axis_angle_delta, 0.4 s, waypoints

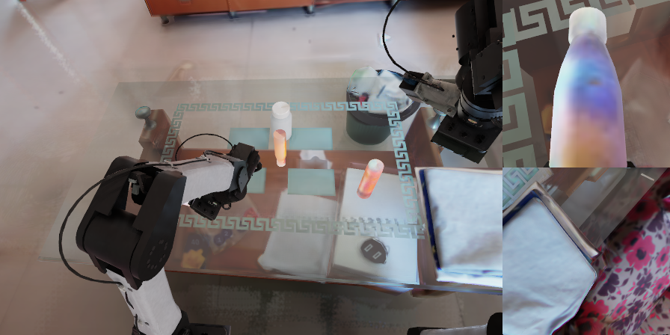R 333 -292 295, 39 -41 -82, 65 -50 57, 80. L 319 239 19, 19 65 -73, 95 -30 -3, 37. Camera -2 -1 700, 52 13 -84, 8 -99 -11

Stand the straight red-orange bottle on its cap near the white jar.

right position: -0.1 0.0 0.0; rotation: -0.12 -0.99 -0.08 0.1; gripper: 8.1
left position: 5.4 -2.8 6.5; rotation: -0.95 -0.09 0.28 18.4; gripper: 2.6
